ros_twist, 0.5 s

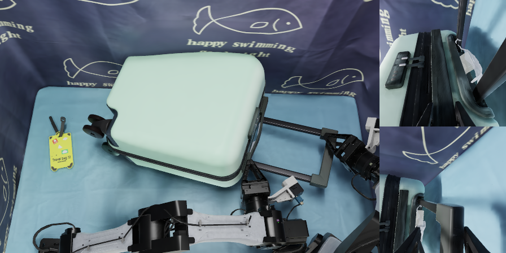R 293 -354 131, 70 53 -48, -11 -59 -80, 54. L 214 -135 137, 99 11 -11, -10 -8 -99, 27. Camera -79 10 1061, 40 1 -92, 3 -100 0

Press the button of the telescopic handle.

right_twist: {linear: {x: 0.029, y: -0.040, z: -0.040}, angular: {x: -0.09, y: 0.04, z: -0.14}}
right_gripper: {position: 0.052}
left_twist: {linear: {x: -0.025, y: -0.023, z: 0.016}, angular: {x: -0.03, y: 0.00, z: -0.07}}
left_gripper: {position: 0.019}
